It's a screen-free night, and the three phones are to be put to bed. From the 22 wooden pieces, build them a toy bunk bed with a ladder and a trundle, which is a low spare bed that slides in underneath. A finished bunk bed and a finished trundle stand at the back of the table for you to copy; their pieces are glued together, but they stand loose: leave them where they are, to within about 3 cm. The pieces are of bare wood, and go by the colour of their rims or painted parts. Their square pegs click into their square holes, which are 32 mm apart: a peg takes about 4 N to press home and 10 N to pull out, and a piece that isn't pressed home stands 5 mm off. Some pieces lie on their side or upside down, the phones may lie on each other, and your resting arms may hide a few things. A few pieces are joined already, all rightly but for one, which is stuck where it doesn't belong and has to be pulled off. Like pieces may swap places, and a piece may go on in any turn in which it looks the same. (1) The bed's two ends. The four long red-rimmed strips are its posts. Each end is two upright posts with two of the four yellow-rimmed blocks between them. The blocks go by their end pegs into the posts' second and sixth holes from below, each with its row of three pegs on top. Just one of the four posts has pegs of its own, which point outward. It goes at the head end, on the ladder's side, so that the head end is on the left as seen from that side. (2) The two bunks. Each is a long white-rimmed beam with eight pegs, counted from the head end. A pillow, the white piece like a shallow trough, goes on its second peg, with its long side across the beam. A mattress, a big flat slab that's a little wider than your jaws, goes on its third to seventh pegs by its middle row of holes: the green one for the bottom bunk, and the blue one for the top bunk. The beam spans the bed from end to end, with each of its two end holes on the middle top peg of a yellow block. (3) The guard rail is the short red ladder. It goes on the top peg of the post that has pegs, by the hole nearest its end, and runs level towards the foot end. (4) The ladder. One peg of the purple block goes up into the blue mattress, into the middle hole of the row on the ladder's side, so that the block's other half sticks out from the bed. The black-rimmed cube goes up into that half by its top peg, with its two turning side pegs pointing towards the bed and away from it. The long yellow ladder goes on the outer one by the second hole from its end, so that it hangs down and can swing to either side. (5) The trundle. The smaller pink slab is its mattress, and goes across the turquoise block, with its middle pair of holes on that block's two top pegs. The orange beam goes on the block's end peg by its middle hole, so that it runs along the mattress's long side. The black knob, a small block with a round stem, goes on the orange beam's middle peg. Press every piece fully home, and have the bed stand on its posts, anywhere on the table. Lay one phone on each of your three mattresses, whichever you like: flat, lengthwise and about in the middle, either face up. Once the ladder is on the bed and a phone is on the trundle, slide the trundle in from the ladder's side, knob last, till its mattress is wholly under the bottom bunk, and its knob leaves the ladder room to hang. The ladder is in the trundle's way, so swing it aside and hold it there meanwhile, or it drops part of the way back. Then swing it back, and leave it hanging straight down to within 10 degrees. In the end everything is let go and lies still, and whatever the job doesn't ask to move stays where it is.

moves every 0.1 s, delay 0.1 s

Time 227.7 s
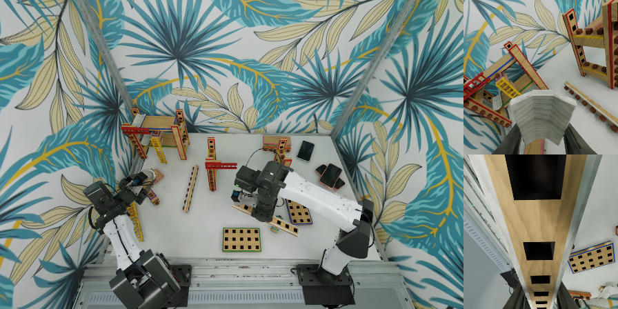C551 R530680314508600496532501595031 L425666357540524589575547454043

R468551483507495492490
R475552491507496493490
R480553493506495493490
R482545497504492496490
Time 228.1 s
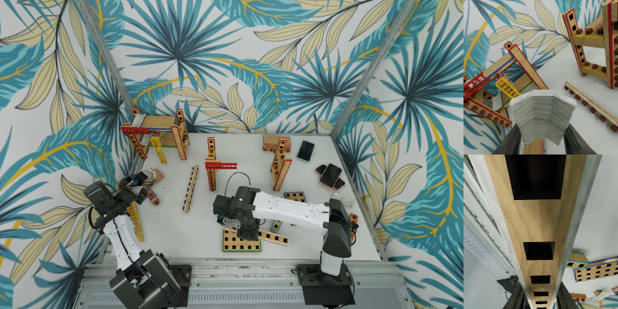C551 R523697308522598500523495597031 L425666356540524589575547454043

R483539500502490498490
R483532506500487501490
R484529509498484502490
R488528510497486501490
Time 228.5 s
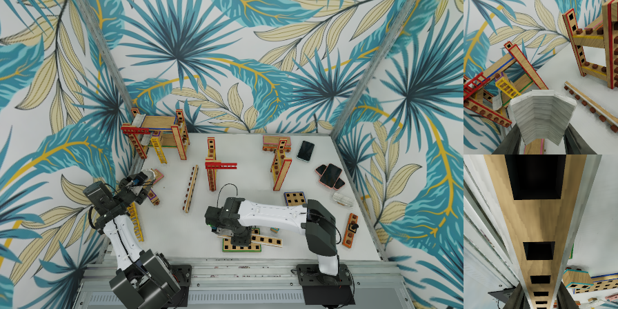C551 R519707308525597501512496599031 L425666356540524589575547454043

R493528511497489499490
R496520508498493500490
R498511506499496501490
R498504503500497502490
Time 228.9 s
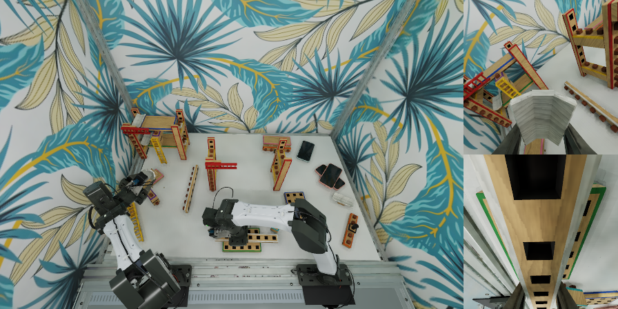C551 R517714310527596500504499600031 L425666356540524589575547454043

R499502501
R499502501
R499502501
R500502500
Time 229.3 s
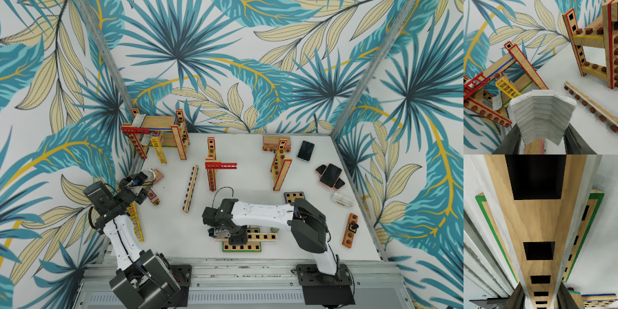C551 R517714311526597500502499600031 L425666356540524589575547454043

hold
hold
R499498501
R499498501
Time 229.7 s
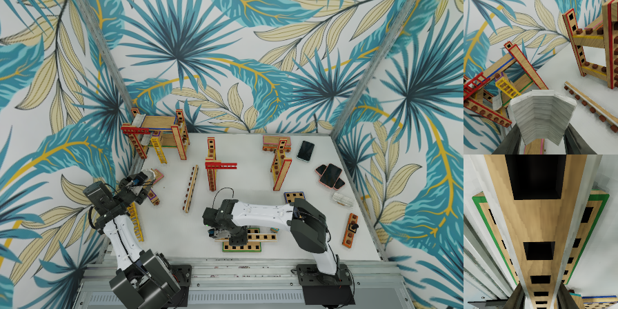C551 R517715310526597500502499600031 L425666356540524589575547454043

R500498501
R500498500
R500500501
R501503501499500500490
R501503501
R501502501
hold
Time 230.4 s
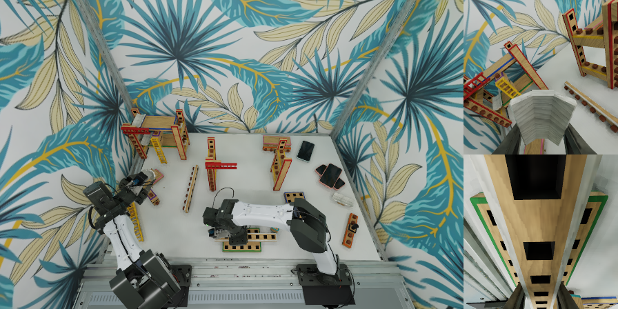C551 R517715311525597500501499600031 L425666356540524589575547454043

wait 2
R500504499
R500507499
R500509499
R500509499
R500509499
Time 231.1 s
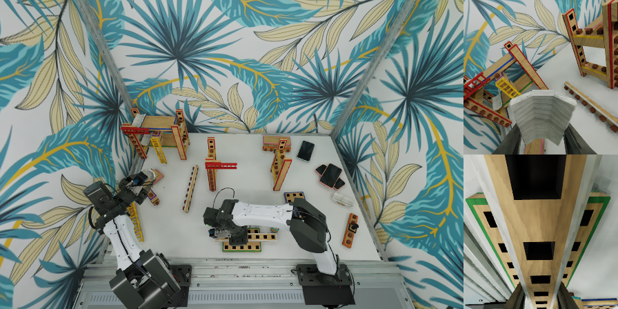C551 R517717311525597500501499600031 L425666356540524589575547454043

R500507499
R500506499
R500506500
R500506500
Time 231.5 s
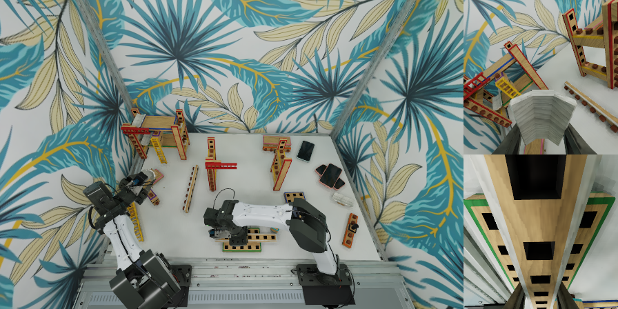C551 R517717311525597500501499600031 L425666356540524589575547454043

R500505500
R500504500
R500503500
hold
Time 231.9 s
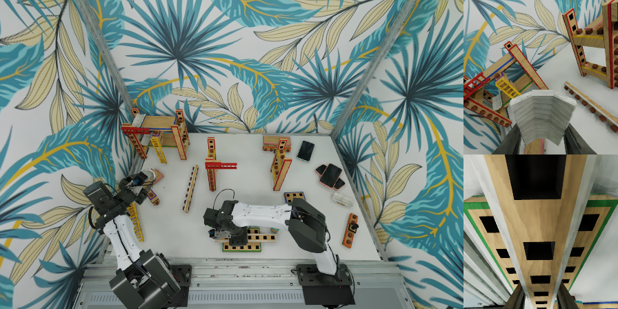C551 R517718311525597500501500600031 L425666356540524589575547454043

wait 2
R499515499
R497529497498501500490
R496542496
R496554495496502500490
R495565493495502499490
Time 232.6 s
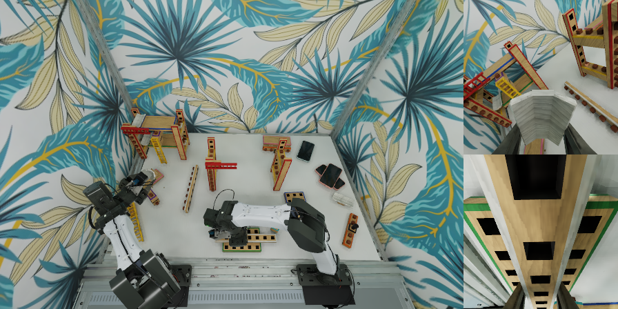C551 R517719311525597500501500600031 L425666356540524589575547454043

R493576492494502500490
R500500500500500500490
R500500500
R500497500
R499497501
R499493500
R499489500
R499489500
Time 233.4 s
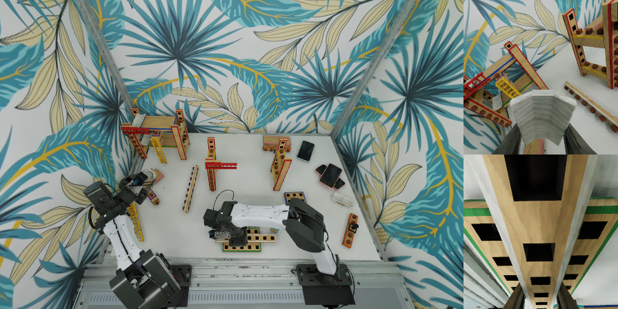C551 R517720311526597500502500600031 L425666356540524589575547454043

R499490500
R500491500
R501492499
R500492499
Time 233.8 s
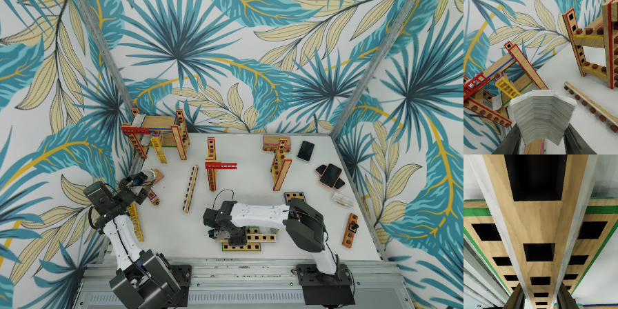C551 R517719311526597500502500600031 L425666356540524589575547454043

R500492500
R500493500
R500495500
R501497499
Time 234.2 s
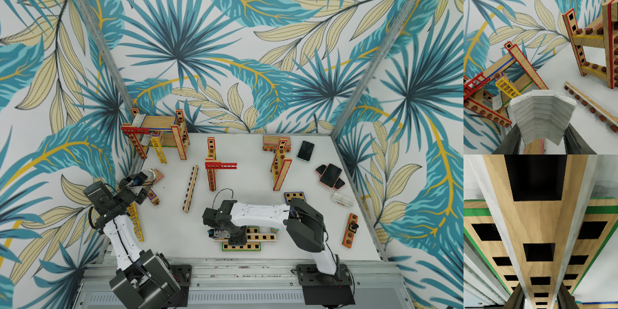C551 R517718311526597500502500600031 L425666356540524589575547454043

R500497500
R499497500
R499498500
R499498500
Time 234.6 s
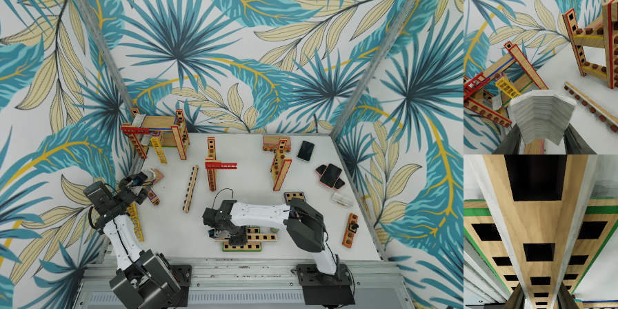C551 R517718311527596499501500600031 L425666356540524589575547454043

R499498500
hold
R499498501
R499498501
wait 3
R499503500
R499507500
R499507501
R500506500
R502506500
R502506499
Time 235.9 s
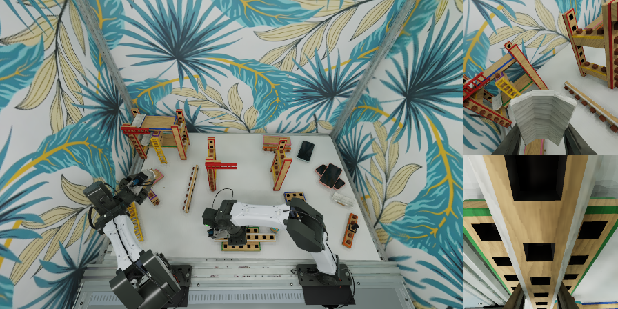C551 R516718311525597500502500600031 L425666356540524589575547454043

R503506499500500499523
R503505499500500499523
R503505499500500499521
R501504500
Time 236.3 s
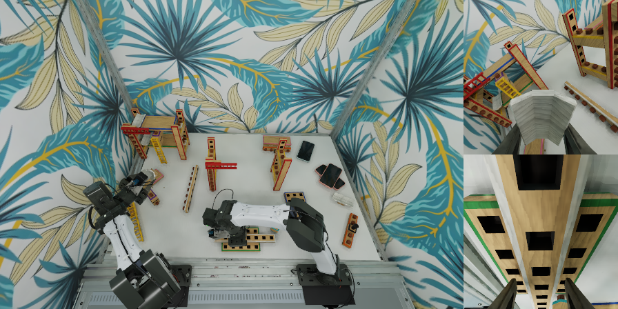C551 R517719311526597500502500600052 L425666356540524589575547454043

R500503500
hold
hold
hold
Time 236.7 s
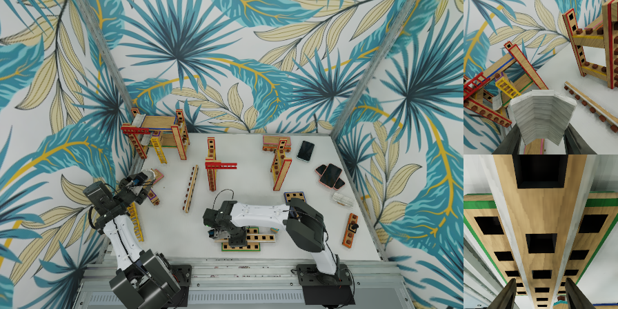C551 R517719311526597500502500600052 L425666356540524589575547454043

hold
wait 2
R506497501500499501500
R511493503
R518492503
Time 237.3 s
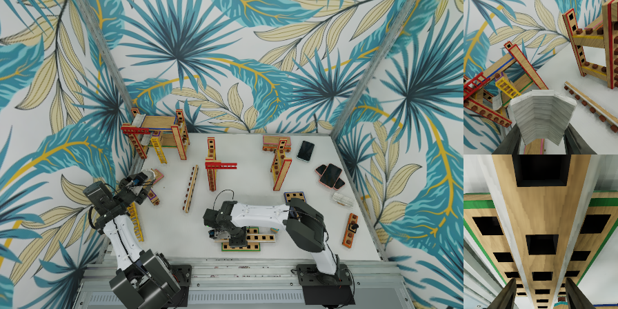C551 R519720311526596499502500600052 L425666356540524589575547454043

R519492504
R520495503501498503500
R517498504501498503500
R510499504502498503500
